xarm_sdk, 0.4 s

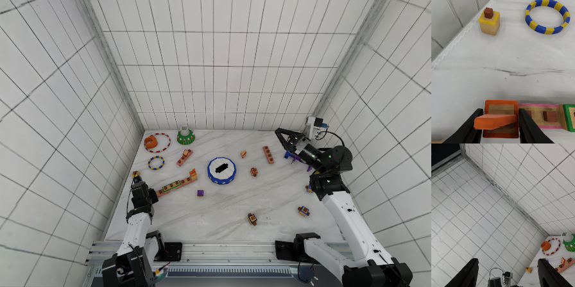R 299 -164 455, 61 75 25, 62 -26 -74, 60. L 240 408 67, 63 35 -69, 48 -88 0, 34. Camera -129 61 893, 65 0 -76, 0 -100 0
right.set_servo_cartesian([298.9, -163.7, 455.0, -71.2, -38.7, -51.1])
right.set_gripper_position(553)
left.set_servo_cartesian([240.1, 407.5, 66.6, -179.8, -46.2, 28.4])
left.set_gripper_position(315)

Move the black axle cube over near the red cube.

right.set_servo_cartesian([287.8, -153.2, 411.1, -83.4, -34.2, -43.7])
right.set_gripper_position(511)
left.set_servo_cartesian([230.3, 401.9, 76.7, -180.4, -46.0, 28.9])
left.set_gripper_position(580)
